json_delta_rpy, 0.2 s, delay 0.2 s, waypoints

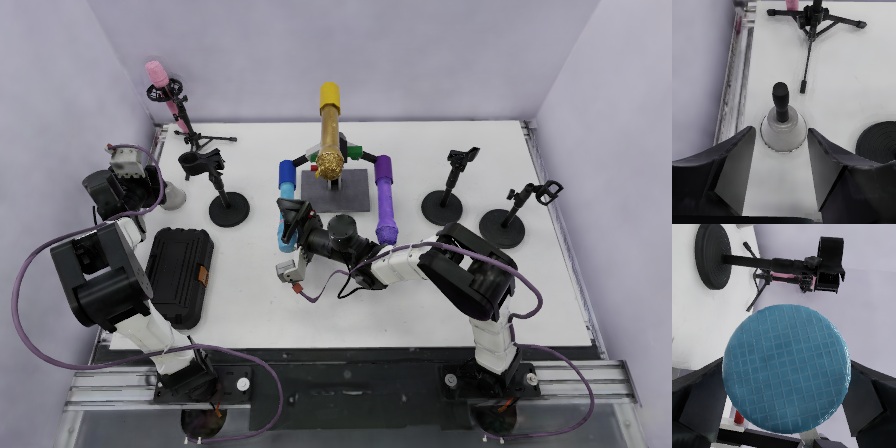R 338 130 158, 42 89 -16, 2 17 99, 88. L 456 474 131, 94 2 -34, 2 -100 0, 50. Camera -157 12 948, 51 1 -86, -1 -100 -1

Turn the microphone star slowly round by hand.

{"right": {"position": {"x": 0.3, "y": 1.4, "z": 0.8}, "rotation": {"roll": -0.3, "pitch": -0.1, "yaw": 0.0}, "grip": 0.91}, "left": {"position": {"x": 0.1, "y": 0.0, "z": 0.5}, "rotation": {"roll": -0.1, "pitch": 0.1, "yaw": -0.3}}}
